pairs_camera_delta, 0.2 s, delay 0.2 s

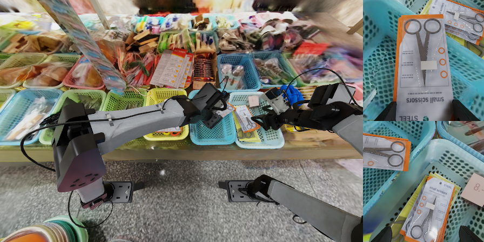R 348 -33 481, -33 -17 93, 79 -59 17, 75. L 148 -23 513, 57 5 82, 56 70 -43, 64. Camera 575, -1 -46 -89

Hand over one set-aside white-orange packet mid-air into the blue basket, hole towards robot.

R: position x=+23 y=+43 z=+40 rotation rx=-1.7 ry=+8.6 rz=+17.9 grip=-1 | L: position x=-7 y=-13 z=-14 rotation rx=+2.2 ry=-9.5 rz=-22.5 grip=-7
